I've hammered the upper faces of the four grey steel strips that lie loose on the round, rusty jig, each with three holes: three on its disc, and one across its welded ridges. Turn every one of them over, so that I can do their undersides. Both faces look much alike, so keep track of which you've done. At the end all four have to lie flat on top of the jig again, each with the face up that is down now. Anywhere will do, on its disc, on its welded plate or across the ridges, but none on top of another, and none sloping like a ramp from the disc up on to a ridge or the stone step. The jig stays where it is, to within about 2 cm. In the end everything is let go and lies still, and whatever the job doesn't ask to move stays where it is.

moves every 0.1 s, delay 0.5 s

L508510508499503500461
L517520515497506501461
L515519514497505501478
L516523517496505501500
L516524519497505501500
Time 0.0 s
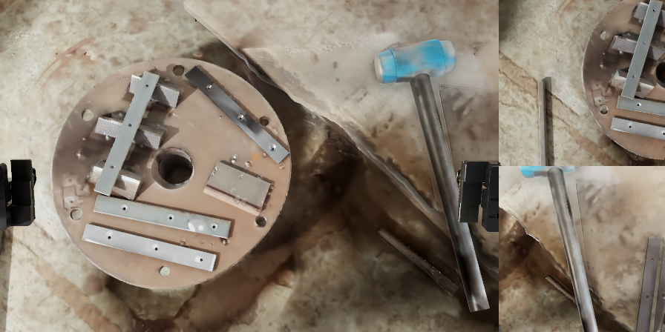C575 R565690300498589546600503499093 L425691299500588548600500500093

L519528521497506501500
L523531522496507501500
L523531524497507501500
L524531525497507502500
L515522517498504502500
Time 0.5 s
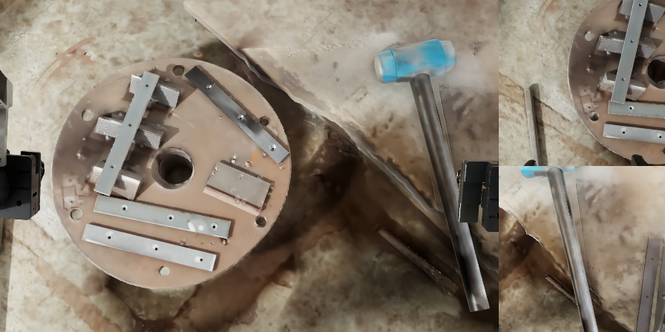C575 R565690300498589546600503499093 L431697305503589545600501491055

L515522517498504502500
L515521516499504502500
L518524516498505502500
L516524514497505501500
L512520512497503501500
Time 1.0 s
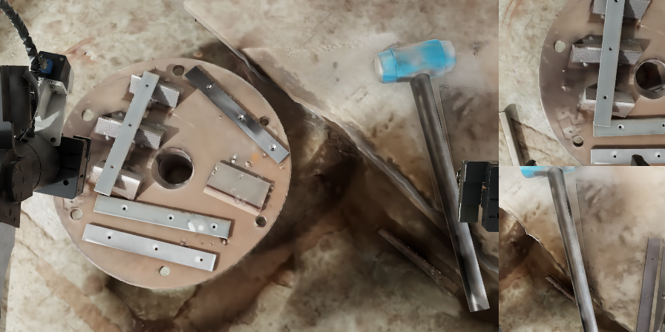C575 R565690300498589546600503499093 L442709313508592539597501478055

L509516510498502501500
L509514507
L507512505499502501500
L506511504
L505512503498501501500
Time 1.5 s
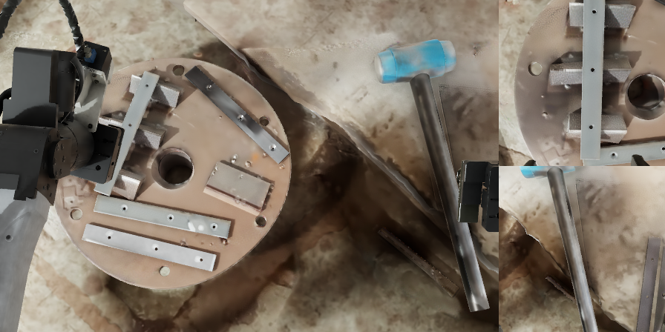C575 R565690300498589546600503499093 L448716318509593536596502471055

L505513503497501501500
L505513502497501501500
L504511501497501501500
L502508499
L501506498
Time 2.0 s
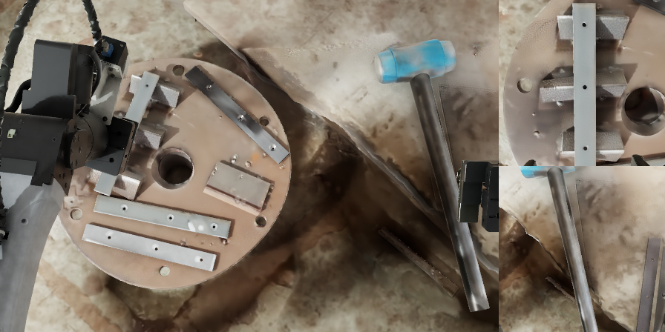C575 R565690300498589546600503499093 L451719321510592537595502468055

L500506498
L501506498
L500506498
L500505498
L500505498
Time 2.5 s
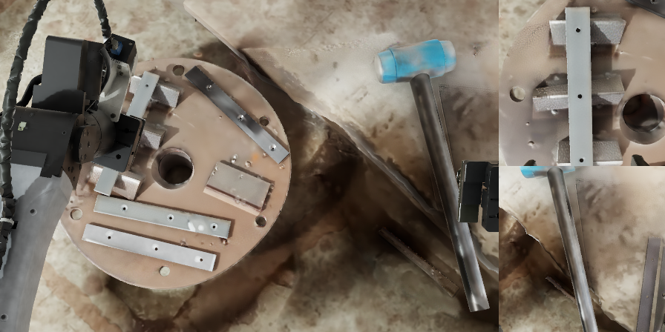C575 R565690300498589546600503499093 L452721322510593536594502467055

L500503498
L500502498
hold
hold
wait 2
L499515501495500501500
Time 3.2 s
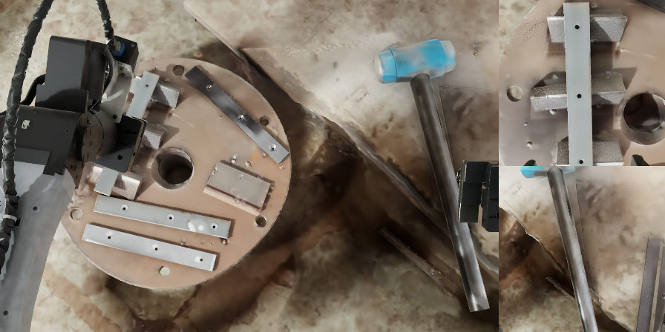C575 R565690300498589546600503499093 L452722322510593534594503467055

L498530503490500502500
L498531503490500502500
L498530502490500501500
L498524501492500501500
L498521500493500501500
L499521500493500501500
L499512500496500500500
L498504501
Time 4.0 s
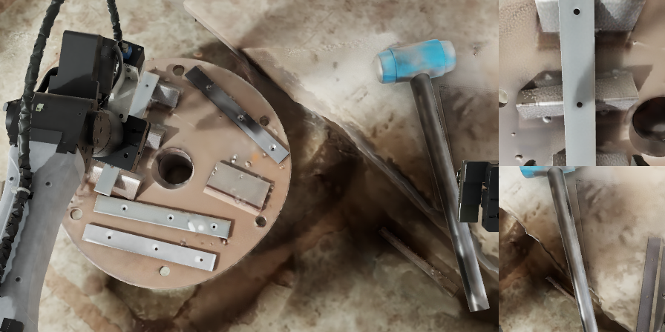C575 R565690300498589546600503499093 L452731323508596525594501467055

hold
L499498501
L499498501
hold
L500498501500500500460
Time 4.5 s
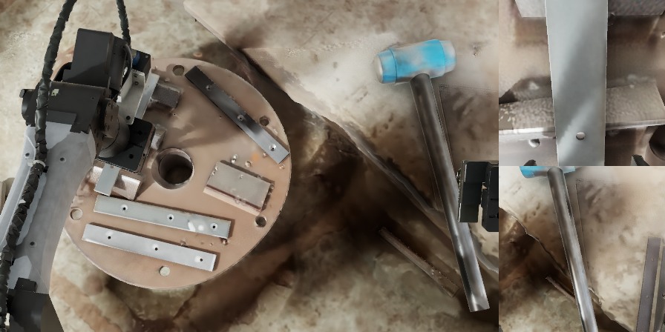C575 R565690300498589546600503499093 L452739322506598516594499467055

L501498501500501500460
L501498501500501500463
L500498501500500500479
L500498502501500500479
L500498502501500500479
R492501500502500505482 L500484502
R485503501503500510482 L500469502
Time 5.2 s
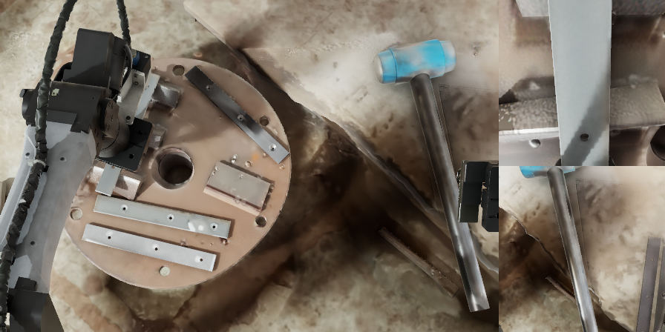C575 R565690300498589546600503499093 L452739323506598516594500467022

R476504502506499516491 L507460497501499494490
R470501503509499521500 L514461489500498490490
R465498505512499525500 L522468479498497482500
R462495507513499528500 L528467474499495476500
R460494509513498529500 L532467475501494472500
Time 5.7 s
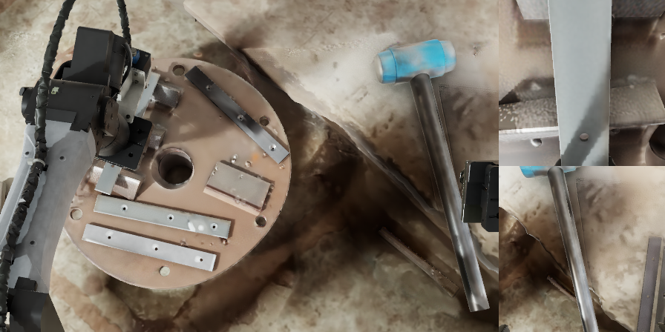C575 R564691300496589545600505499076 L452736323506598517594500466022

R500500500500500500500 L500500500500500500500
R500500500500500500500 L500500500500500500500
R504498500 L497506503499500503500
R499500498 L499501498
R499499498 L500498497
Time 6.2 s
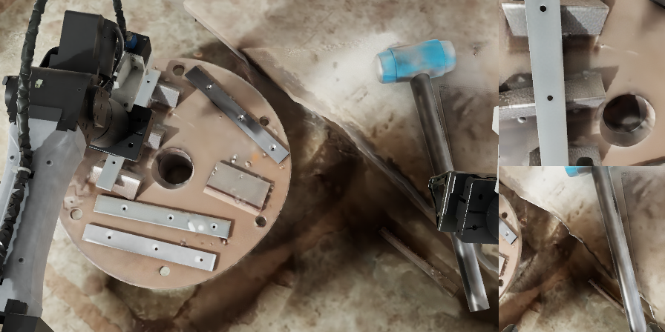C575 R554695299475583550596529500076 L458726322520596518594487467000

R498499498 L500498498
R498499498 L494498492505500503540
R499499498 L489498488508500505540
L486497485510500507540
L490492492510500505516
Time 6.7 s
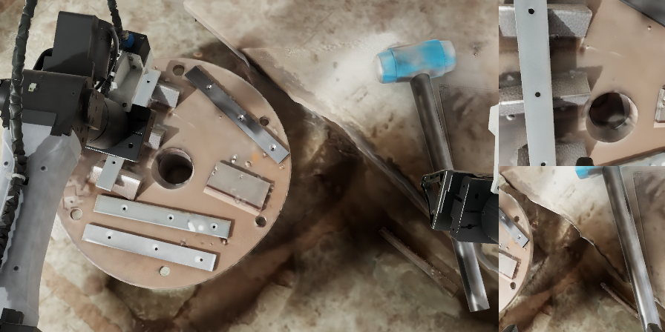C575 R553695300473582551595532500076 L458725322523596518593484468000

L491493503509500505509
L492497508507500506500
L492501509505500506500
L492502508505500506500
L491502509504500506500
L491503509504501507500
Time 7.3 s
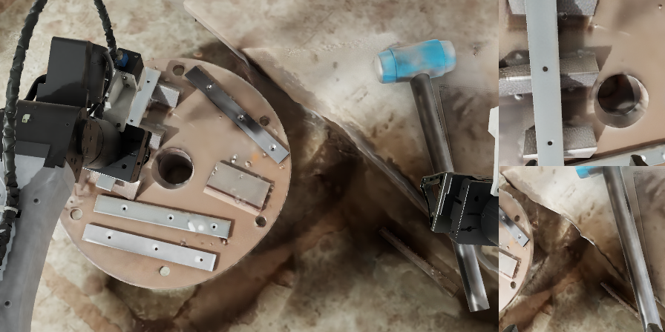C575 R553695299473582551595532500076 L455724317518595525594491467054

L493503507503500506500
L495503505502500504500
L496504504
L498504503
L498504503
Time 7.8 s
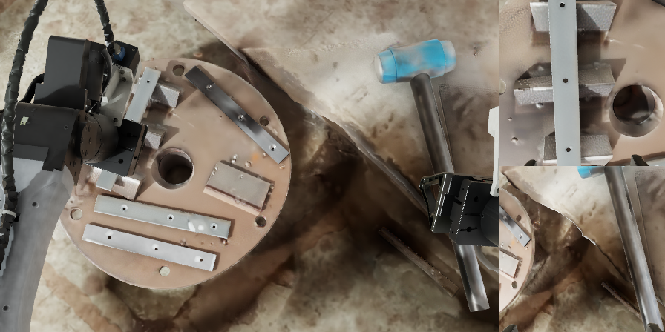C575 R553695299472581551595532500076 L453723320513595530594498466054

L499504502
L499504502
L499504501
L500504499
L500503498
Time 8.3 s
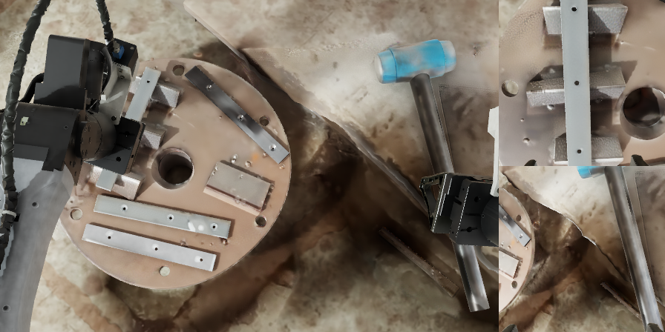C575 R553695299472581551595532500076 L452723321510594532594501466054

L500501498
hold
hold
hold
L500511501497500500500
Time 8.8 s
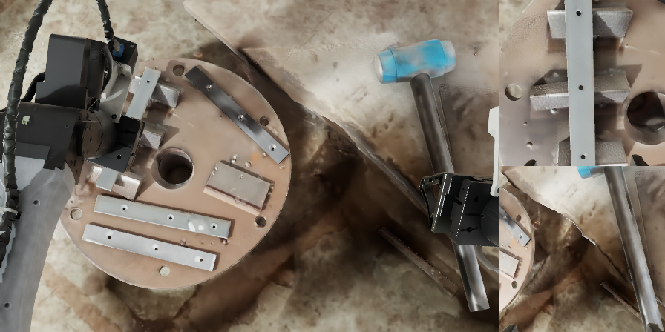C575 R553695299472581551595532500076 L451724322509594532594502467054

L500521503494500501500
L500524503493501501500
L500524502492501501500
L500518501494500501500
L500514500495500501500
L500512500496500500500
L500508500
L500508500497500500500
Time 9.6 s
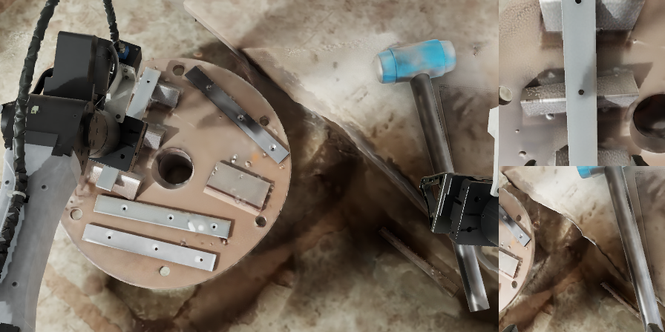C575 R553695299472581551595532500076 L452731323508596525594501466054

L500508500
L500510499496500500500
L500511499496500500500
L500508499497500500500
L500505499
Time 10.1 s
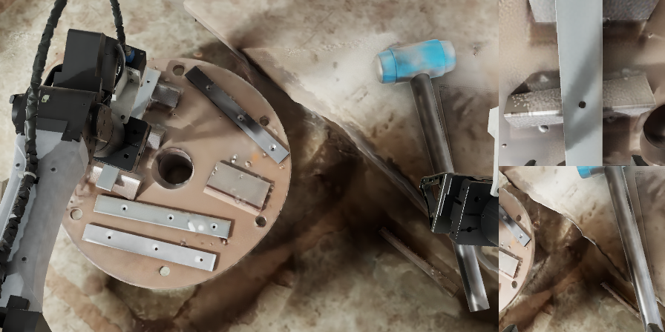C575 R553695299472581551595532500076 L451735323507598521594500466054

hold
hold
hold
hold
hold
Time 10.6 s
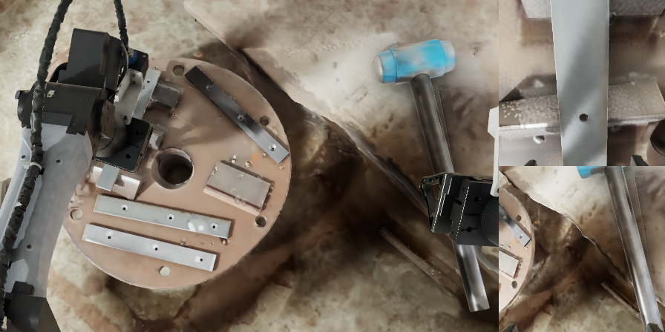C575 R553695299472581551595532500076 L451739323507598517594499466054

L500501499499500500460
L500501499499500500460
L500501499499500500464
L500500499499500500479
L500500499499500500480
L501500500500500500480
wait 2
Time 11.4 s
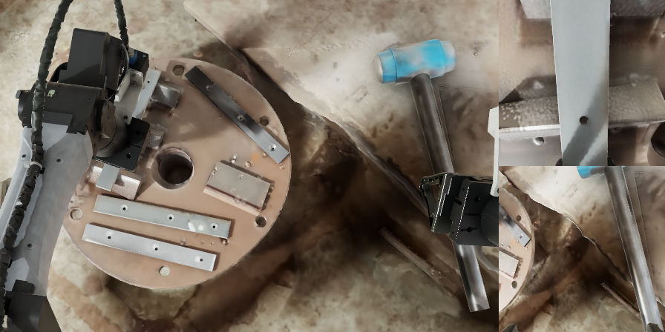C575 R553695299472581551595532500076 L451739323507598517594499466021

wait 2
R494500501500499503500 L500486501
R489501501501499506500 L500471501
R482501502502498510500 L507461497501499495490
R478500502503498514500 L513455492502499490490
R473496502505497518500 L520458484502498482490
R470494502506496520500 L526456479502497475490
R468493503506495523500 L532457479505496471490
R467492504506495525500 L534460480506495469490
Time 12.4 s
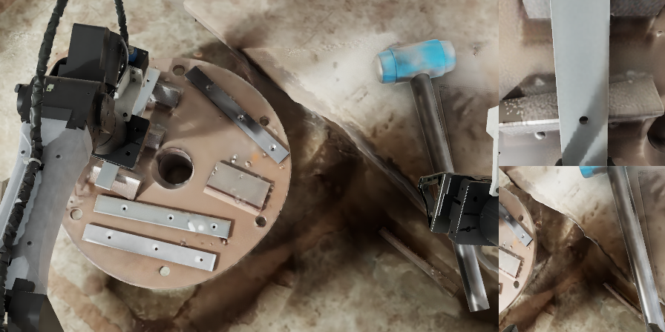C575 R552697299470581551594535501076 L452734324507598517594499466022

R467491504506494527500 L535470479506495468490
R467489504507494527500 L536475482506495467490
R467487504507493528500 L537477486508495466490
R467486504507493528500 L538474489510495466490
R467485504507491529500 L538472490511495465490
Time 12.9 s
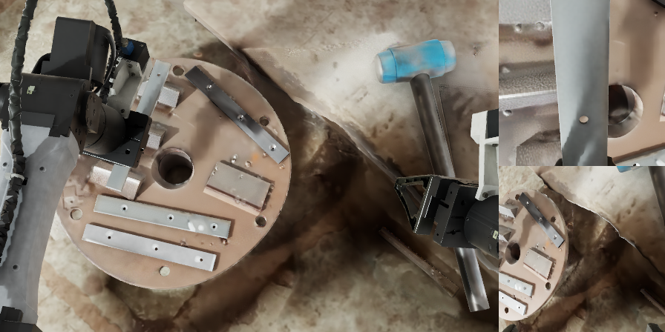C575 R544698300453571553585553504076 L458726318526595516592480467022

R467484503507491529500 L538470491512496465490
R469483503507490528500 L538469492512496465490
R470481502507489526500 L538468493512497465490
R471479502506488524500 L537466493512498465490
R472479501506488523500 L537464492512499464490
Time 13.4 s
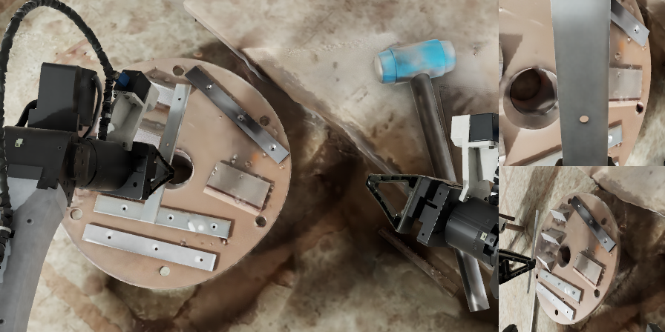C575 R533700301430548552561578511076 L471725308557580518581447475022

R474480501505487521500 L535461491512500464490
R475482501504487520500 L533458491512502464490
R476482501504487517500 L530453490511504465490
R476482499504488515500 L526449488510506465490
R476482498505489513500 L522447485510508467490
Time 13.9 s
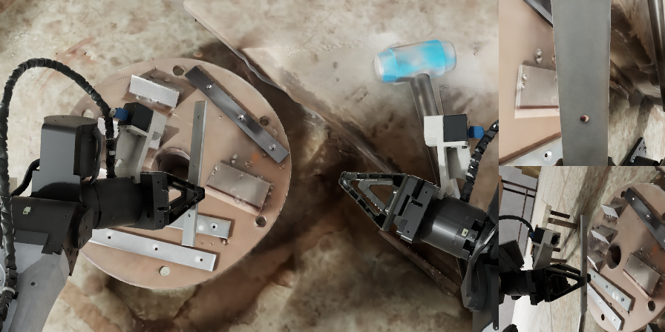C575 R524701302415525547536592517076 L481724302577558526563425480022

R476483497505490511500 L520446482510509469490
R474487497505492510500 L517448481511510473490
R473489497505493508500 L515453481510510477490
R472495498505496506500 L509460485510508483490
R474499500504500504500 L504465488511505489490
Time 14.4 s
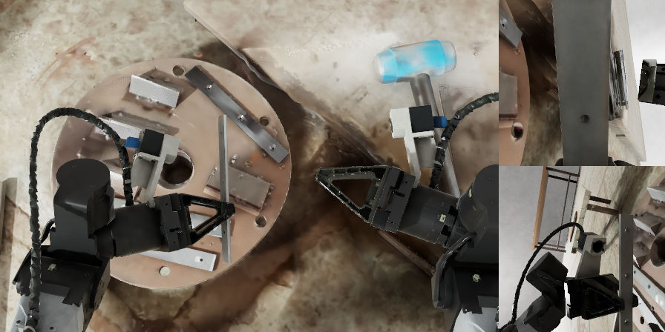C575 R514700303406503533510598519076 L492721296593524528529405484022

R477502502504502503500 L501471490511503493490
R482503504503504502500 L500478491510503496490
R489502506502504502500 L500483491509503497490
R491502506502504501500 L500484491509502497490
R491502505502504501500 L500486493508502498490
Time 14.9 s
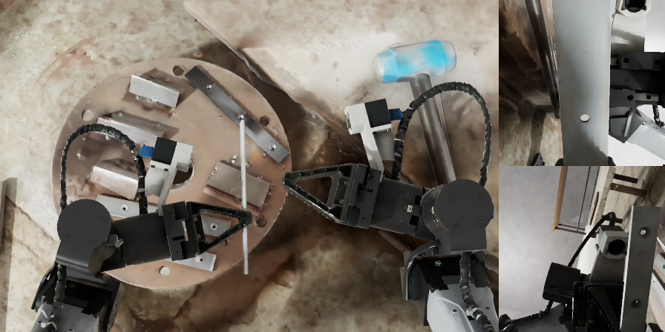C575 R504700302402495522500598521076 L497714292597502522506401484022

R489503504502503501500 L500489495506501498490
R490503504502503501500 L501493498504501499490
R490504504502503501500 L500497500
R490503504503503500500
R492502503503503500500
